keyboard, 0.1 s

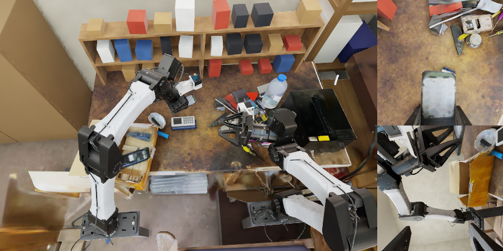R 106 665 346, -98 5 18, 4 99 -10, 74. L -29 721 487, 39 88 27, 44 8 -90, 43. Camera 914, -1 88 47, 100 1 0

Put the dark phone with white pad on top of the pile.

R> x1 L> f10 w3 k1 e3 j1 x11
